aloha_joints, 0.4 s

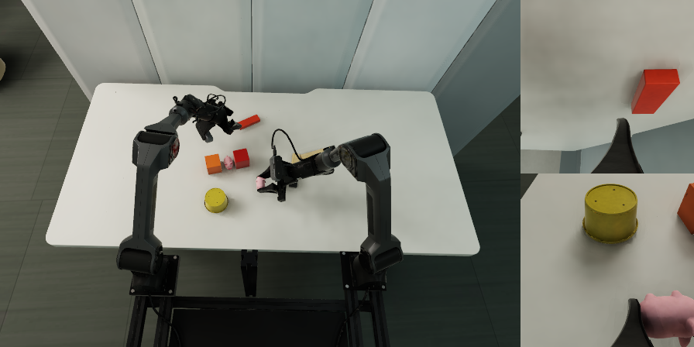R joints 23 129 -54 -84 -51 23, 284 -7 49, -1 83 -55, 100 2 1, 41. L joints -8 143 -107 -55 40 -90, 540 90 62, 32 -62 -71, 89 46 0, 63. Camera -189 25 1021, 47 -3 -88, -2 -100 2
[-0.133, 2.503, -1.875, -0.952, 0.701, -1.565, 0.64, 0.403, 2.250, -0.943, -1.465, -0.883, 0.398, 0.42]

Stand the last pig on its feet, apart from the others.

[-0.150, 2.521, -1.928, -0.925, 0.704, -1.615, 0.63, 0.405, 2.196, -0.931, -1.500, -0.879, 0.462, 0.40]
